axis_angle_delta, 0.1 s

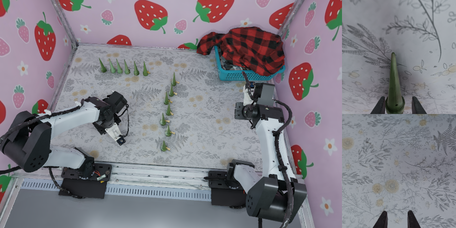R 259 -327 156, 56 0 -83, -1 -100 0, 22. L 199 252 38, 20 22 -95, -70 71 2, 30. Camera -186 -38 876, 49 1 -87, 6 -100 2

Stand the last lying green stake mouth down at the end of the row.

right position: 0.0 0.0 0.0; gripper: 2.3
left position: 0.4 -0.2 -2.1; rotation: 0.30 -0.90 0.30 1.6; gripper: 3.0
